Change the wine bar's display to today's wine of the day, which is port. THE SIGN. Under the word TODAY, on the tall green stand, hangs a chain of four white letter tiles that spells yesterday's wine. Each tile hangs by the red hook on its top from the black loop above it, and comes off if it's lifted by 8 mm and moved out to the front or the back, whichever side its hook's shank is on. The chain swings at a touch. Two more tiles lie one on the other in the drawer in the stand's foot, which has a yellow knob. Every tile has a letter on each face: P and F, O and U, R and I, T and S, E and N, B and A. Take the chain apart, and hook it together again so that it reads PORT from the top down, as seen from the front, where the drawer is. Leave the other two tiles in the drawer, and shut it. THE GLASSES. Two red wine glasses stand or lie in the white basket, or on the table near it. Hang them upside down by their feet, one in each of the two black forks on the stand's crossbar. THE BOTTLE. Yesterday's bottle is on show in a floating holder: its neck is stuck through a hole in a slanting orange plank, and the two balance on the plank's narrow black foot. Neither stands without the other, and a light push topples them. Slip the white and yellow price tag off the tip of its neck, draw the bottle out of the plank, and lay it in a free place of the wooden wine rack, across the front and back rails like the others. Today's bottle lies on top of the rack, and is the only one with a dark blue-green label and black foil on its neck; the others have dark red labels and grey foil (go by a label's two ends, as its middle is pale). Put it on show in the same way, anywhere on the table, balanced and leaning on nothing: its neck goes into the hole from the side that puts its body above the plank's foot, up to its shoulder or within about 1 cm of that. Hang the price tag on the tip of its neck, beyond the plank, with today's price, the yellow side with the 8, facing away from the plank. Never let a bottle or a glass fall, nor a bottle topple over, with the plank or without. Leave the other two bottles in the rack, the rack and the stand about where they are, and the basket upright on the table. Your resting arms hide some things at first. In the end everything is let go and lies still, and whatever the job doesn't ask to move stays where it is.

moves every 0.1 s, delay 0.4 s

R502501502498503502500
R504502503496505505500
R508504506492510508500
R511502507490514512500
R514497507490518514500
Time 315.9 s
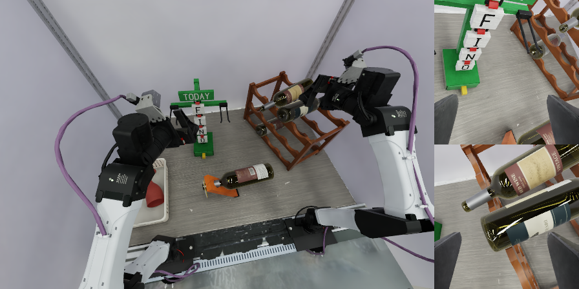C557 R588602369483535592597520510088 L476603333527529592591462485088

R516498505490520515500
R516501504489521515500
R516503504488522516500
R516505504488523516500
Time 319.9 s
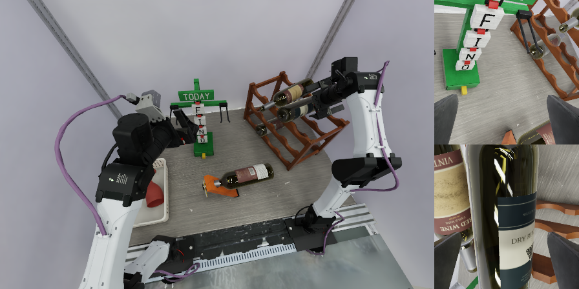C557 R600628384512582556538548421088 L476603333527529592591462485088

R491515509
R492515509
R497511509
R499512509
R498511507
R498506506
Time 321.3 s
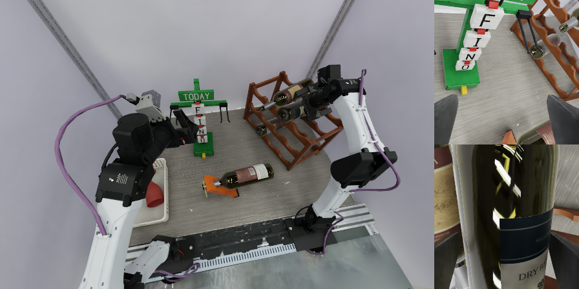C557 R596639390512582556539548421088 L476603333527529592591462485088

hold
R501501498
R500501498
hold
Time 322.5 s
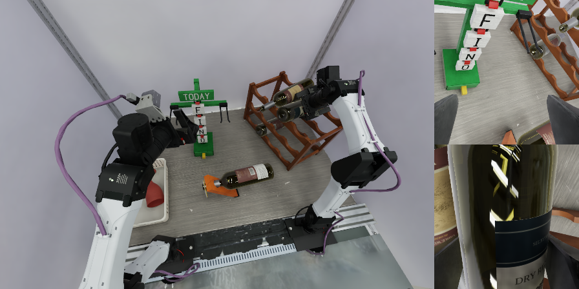C557 R596639390512582556538548421074 L476603333527529592591462485088

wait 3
R500492501
R500484501
R500477501
R499472502
R499470503503500500490
R499471502503500500490
R499476501503500500490
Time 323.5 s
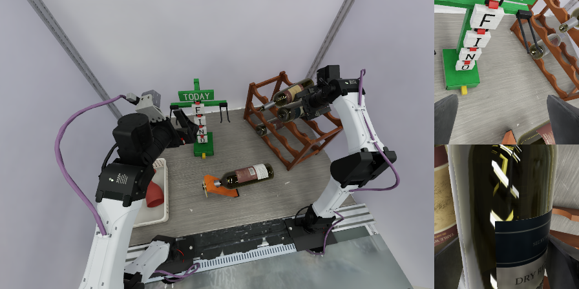C557 R596638389513583554539546420074 L476603333527529592591462485088

R500481501
R501487500
R501488501
R501491502
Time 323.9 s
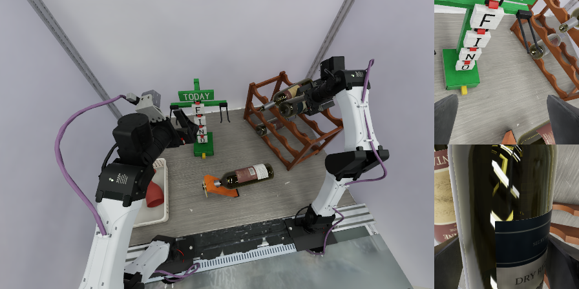C557 R596630390512583555539547421074 L476603333527529592591462485088

R501492502
R501492504504500500490
R500491506505500500490
R500491507505500500490
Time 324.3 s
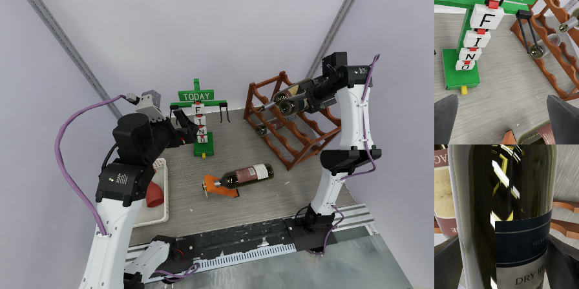C557 R596628389512584553539545420074 L476603333527529592591462485088

R500491507505500500490
R501491507505500500490
R500494505504500500490
R500497505
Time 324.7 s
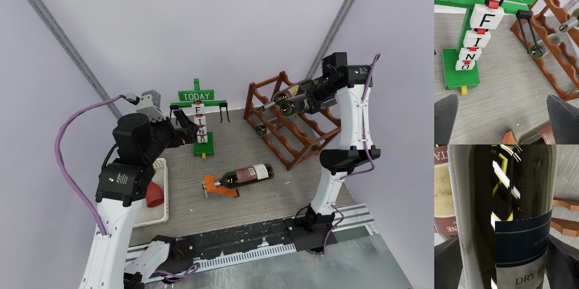C557 R596629388512584552539544419074 L476603333527529592591462485088

R501499504
R501500501
hold
hold
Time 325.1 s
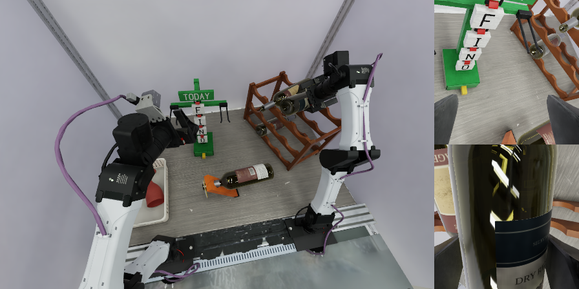C557 R596627389512582556539548421074 L476603333527529592591462485088

R501498497
R501495497
R501495497
R501495497
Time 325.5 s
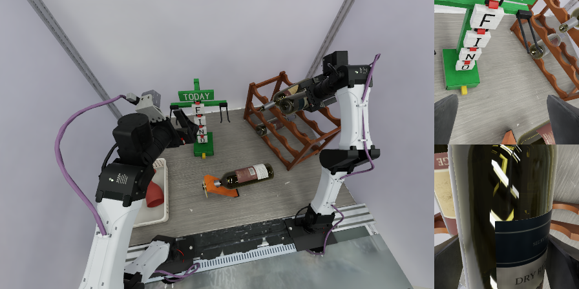C557 R596628390512582556539548421074 L476603333527529592591462485088

R501495497
R500496497
R500496497
R500496497
R500496497
R500498498
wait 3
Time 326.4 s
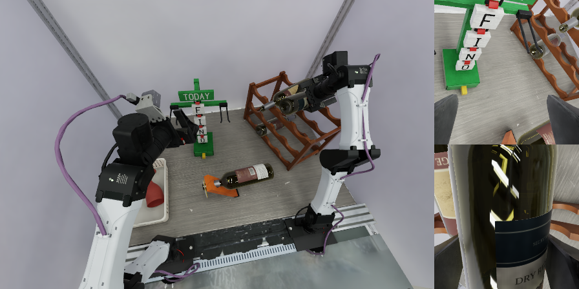C557 R596627390512582556539548422074 L476603333527529592591462485088

hold
R500497496500496501490
R500493492500492502490
R499488485502485503490
R496483479503479505490
R495480475504475506490
R492477476507472506490
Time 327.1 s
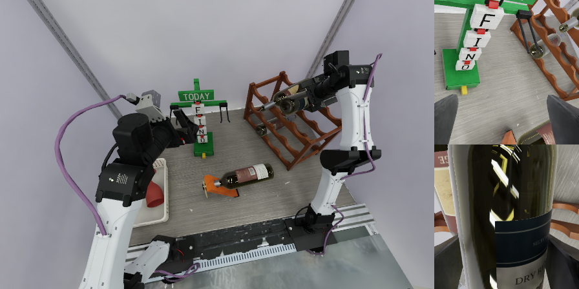C557 R595626389511581557541549423074 L476603333527529592591462485088

R486483478507469506490
R481492478506467506490
R476495481506466505490
R474495483507466505490
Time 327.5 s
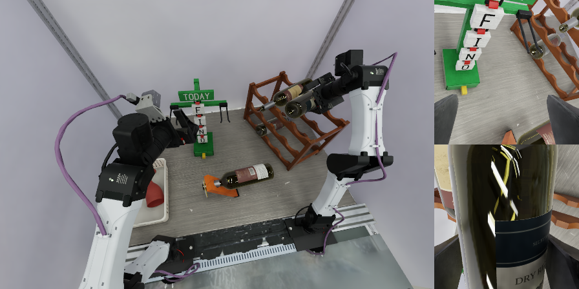C557 R597620381499580560551552432074 L476603333527529592591462485088

R471496486508466505490
R469498486508466505490
R466502487507466505490
R464503488507466504490
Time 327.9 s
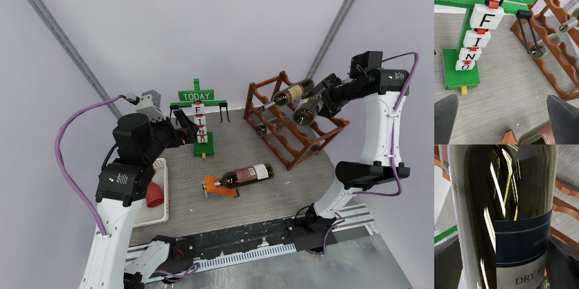C557 R593617372482578560566555449074 L476603333527529592591462485088

R461506490508466504490
R457509490508466504490
R452513490507465504490
R450514491508465503490
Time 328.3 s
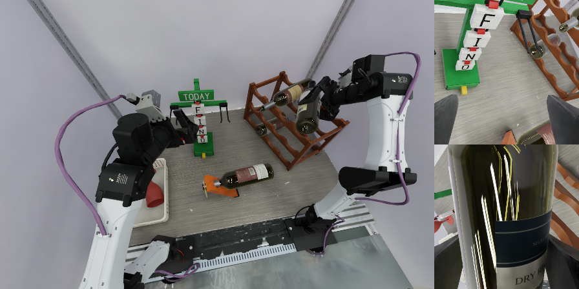C557 R588617367466575557577557471074 L476603333527529592591462485088

R450517493508466503490
R450521494508466502490
R450524495508468501490
R450525497508469500490
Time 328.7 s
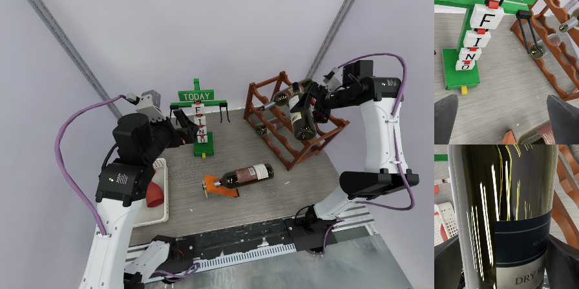C557 R578621363454574549583555496074 L476603333527529592591462485088

R459519498507476501490
R461520501506478500490
R461524504506481499490
R463525504505483498490
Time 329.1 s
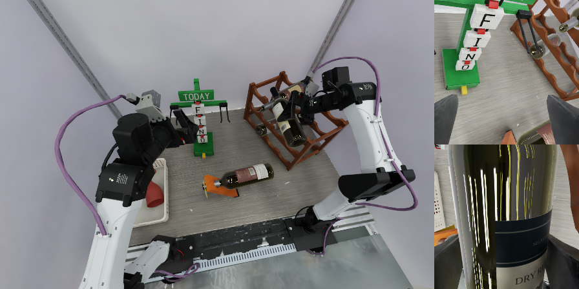C557 R566629360445574539584550522074 L476603333527529592591462485088

R462533508504486495490
R464538513504489492490
R465543520505491491490
R466551522504495489490
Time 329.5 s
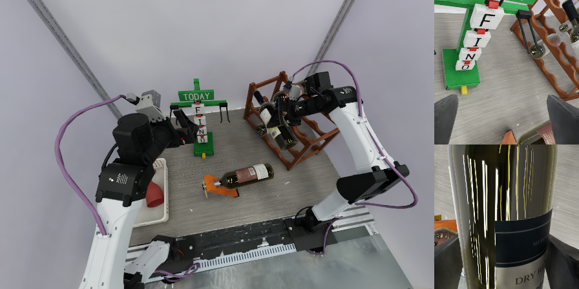C557 R557634359442573535580545540074 L476603333527529592591462485088

R468557523503498488490
R470559522503501487490
R477545519502501491490
R482545517502503491490
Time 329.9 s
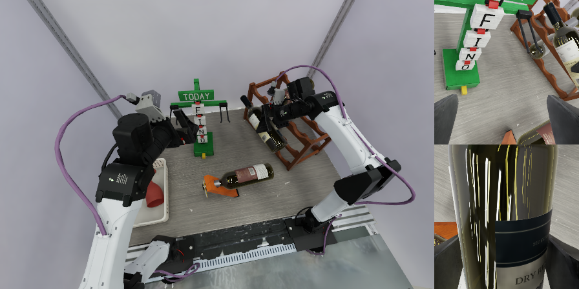C557 R547641360445576535579534550074 L476603333527529592591462485088

R486549514502505491490
R487552512501506491490
R490559505499504490490
R493560502498503490490
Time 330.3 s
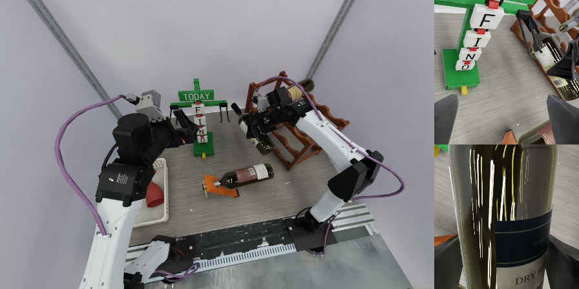C557 R541653363454580538582522552074 L476603333527529592591462485088

R497559500498503490490
R498560496498502489490
R497560492498500488490
R495548494498499491490
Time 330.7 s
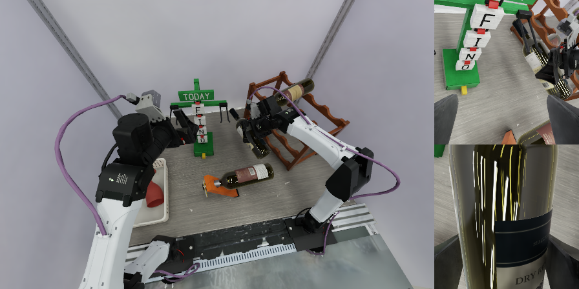C557 R540665363464583542586512550074 L476603333527529592591462485088

R494543496498499493490
R495539499498499494490
R497538501499500496490
R498540500497499496490
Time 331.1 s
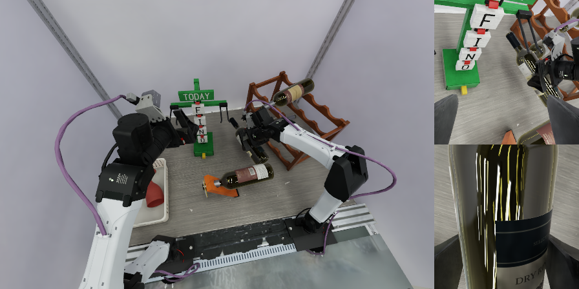C557 R541678360473587542586503550074 L476603333527529592591462485088

R498541498497499496490
R497539499497499497490
R497533499497499497490
R497532499497499498490
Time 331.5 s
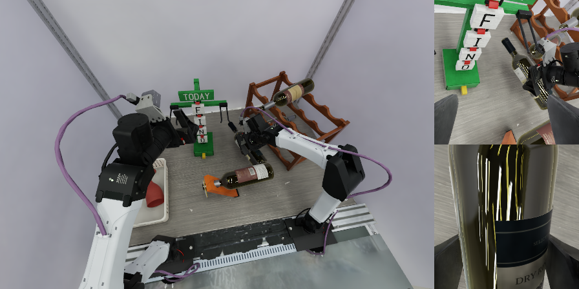C557 R540683360475587543586500550074 L476603333527529592591462485088

R497530499497499498490
R498532497496499497490
R499531496496499497490
R499531496495499497490
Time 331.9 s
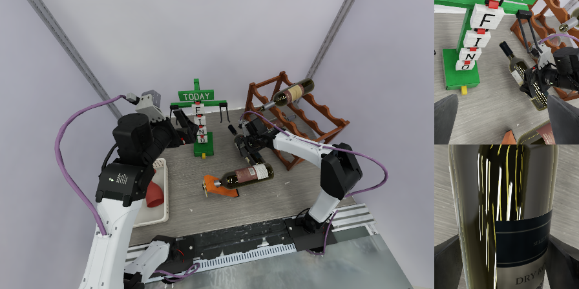C557 R540688360475587543587500550074 L476603333527529592591462485088

R499531496496499497490
R499531496496499497490
R499530496496499497490
R500527495495499497490
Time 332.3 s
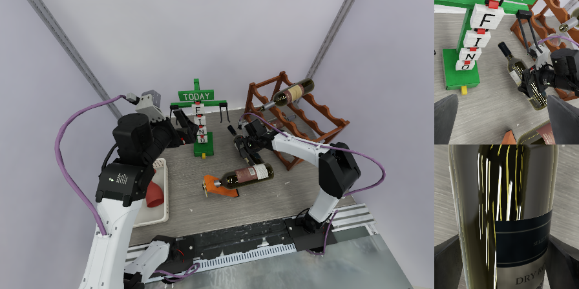C557 R540691361475586544587500550074 L476603333527529592591462485088

R500524495496499497490
R500523495496499497490
R500522495496499497490
R500522495495499497490
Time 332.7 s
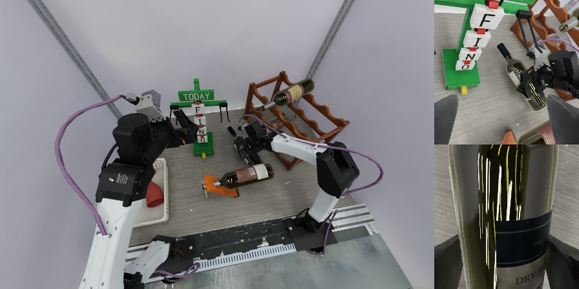C557 R540693361475586544587500550074 L476603333527529592591462485088

R500520495496499497490
R501514495497499497490
R500506496
R500502497
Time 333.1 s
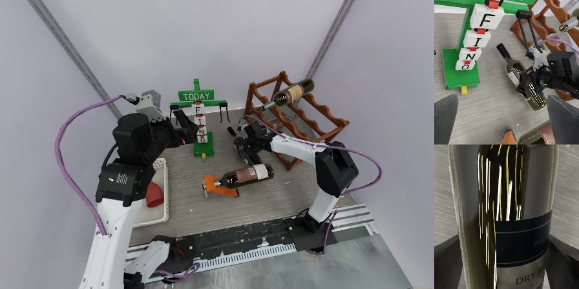C557 R540695361475587543587500550074 L476603333527529592591462485088

R501502498
R501502498
R501502498
R501502498
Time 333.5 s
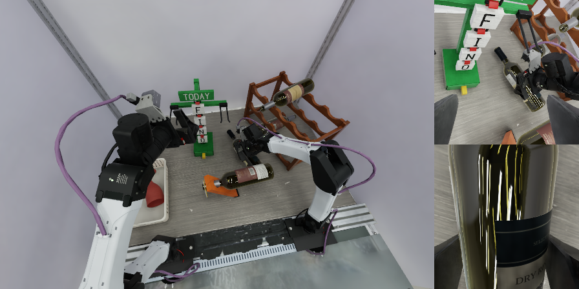C557 R540698360477588542586499551074 L476603333527529592591462485088

R501502498
R501502498
R501502498
R501502498
R501502498
R501502498
R501502498
R501502498
R501502498
R501502498
R501502498
R501502498
R501502498499500500515 L500504496499503502486
R501502498499500500515 L501508493499507505486
R501502498499500500513 L501516486498513509489
L500522481497518513500
R500488500 L500527475496521515500
R500476500 L502528472497524516500
